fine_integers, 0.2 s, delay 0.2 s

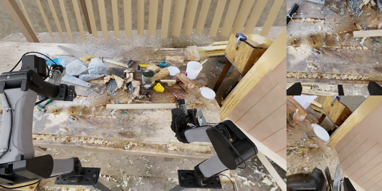R 335 -313 138, 71 -69 -16, -42 -59 69, 26. L 275 354 325, 51 1 -86, 0 -100 -1, 92. Camera -125 -8 817, 64 0 -77, 2 -100 2
33464,-31277,13786,18791,2,11554,2647,27491,35372,32458,-30174,102,-8306,9200

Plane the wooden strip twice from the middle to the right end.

33540,-31236,13981,18771,-117,11700,2676,27490,35369,32462,-30174,103,-8308,9200
